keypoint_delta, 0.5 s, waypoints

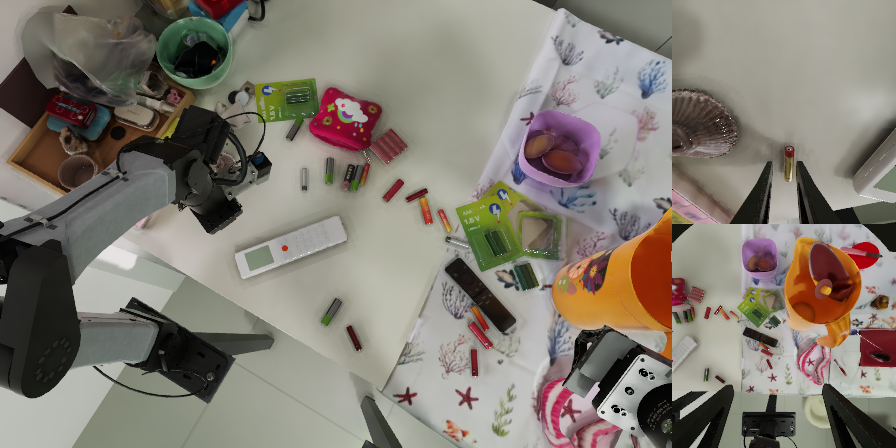R 292 455 -25, 21 89 40, 88 1 -48, 92. L -202 736 219, 5 100 5, 60 1 -80, 25. Camera 758, 0 97 26, 100 0 0

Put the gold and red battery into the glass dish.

R498500501500502501507499496 L496511496497498494501501486
